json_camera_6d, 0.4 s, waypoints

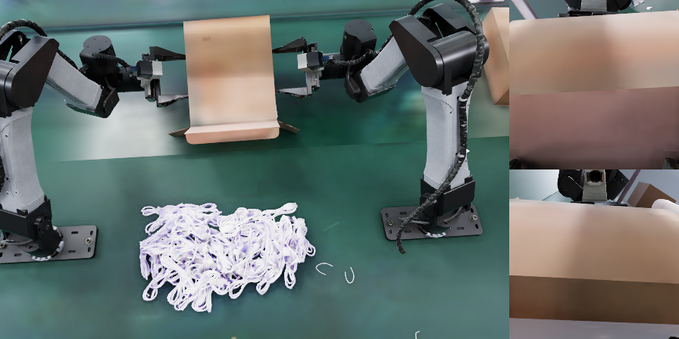R 54 -225 897, -100 7 5, -8 -99 -8, 86. L -161 -214 906, 99 -7 10, 6 100 5, 85. Camera 809, -2 -43 -90
{"right": {"position": [0.054, -0.225, 0.897], "rotation": [-0.047, 0.086, -0.995, -0.075, -0.994, -0.083], "gripper": 0.086}, "left": {"position": [-0.161, -0.214, 0.906], "rotation": [0.099, 0.039, -0.994, 0.064, 0.997, 0.045], "gripper": 0.085}}

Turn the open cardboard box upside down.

{"right": {"position": [0.049, -0.206, 0.852], "rotation": [0.032, 0.322, -0.946, -0.102, -0.941, -0.324], "gripper": 0.085}, "left": {"position": [-0.148, -0.193, 0.851], "rotation": [0.019, 0.323, -0.946, -0.005, 0.946, 0.323], "gripper": 0.086}}
